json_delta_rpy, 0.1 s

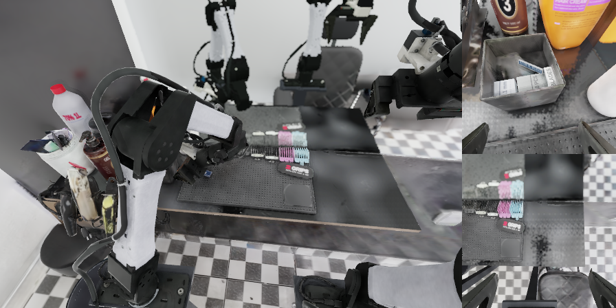R 275 -277 307, 47 -1 -88, -2 -100 0, 92. L 332 211 52, 16 81 -57, 98 -21 -3, 91. Camera -79 -4 559, 68 10 -73, 9 -99 -5

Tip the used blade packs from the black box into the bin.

{"left": {"position": {"x": 0.2, "y": 5.2, "z": -0.1}, "rotation": {"roll": 0.1, "pitch": 0.1, "yaw": 1.0}, "grip": 1.00}}
